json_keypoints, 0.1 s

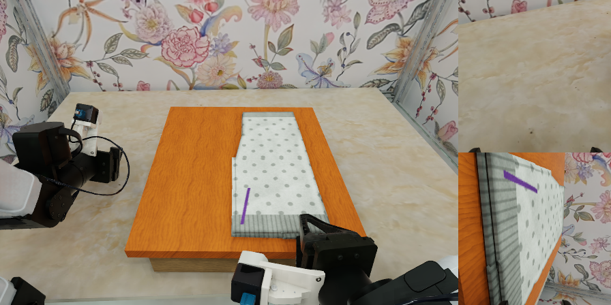R 106 -73 148, 94 14 -32, 32 -3 95, 34. L 369 305 80, 93 -4 -36, -10 -98 -16, 68. Camera -98 38 472, 75 -2 -66, -3 -100 0
{"right": {"points": [-6.6, -88.9, 186.0, 97.5, -71.9, 122.7, 114.8, -73.4, 173.6]}, "left": {"points": [257.2, 309.2, 122.5, 365.0, 261.9, 72.8, 373.5, 348.0, 86.6]}}

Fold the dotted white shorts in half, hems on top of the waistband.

{"right": {"points": [-6.7, -90.4, 184.0, 96.4, -76.2, 118.2, 114.9, -76.7, 170.2]}, "left": {"points": [257.2, 309.3, 122.5, 365.0, 262.2, 72.9, 373.5, 347.7, 86.5]}}
